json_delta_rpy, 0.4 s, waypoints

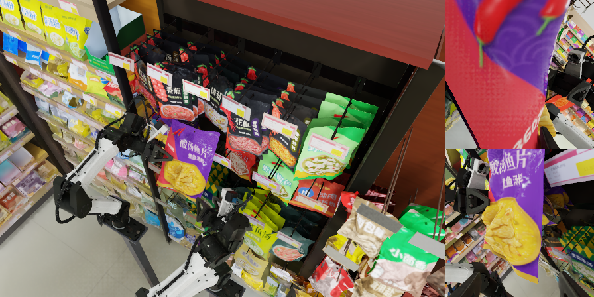R 147 -110 1313, 51 86 -6, 70 -46 -54, 70. L 213 89 1347, 24 -95 -21, -72 -32 62, 32. Camera -302 -446 2273, 54 33 -77, 52 -85 0

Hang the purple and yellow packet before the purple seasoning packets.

{"right": {"position": {"x": 5.4, "y": 11.1, "z": -0.3}, "rotation": {"roll": -0.3, "pitch": -0.3, "yaw": 5.9}, "grip": 0.75}, "left": {"grip": 0.02}}
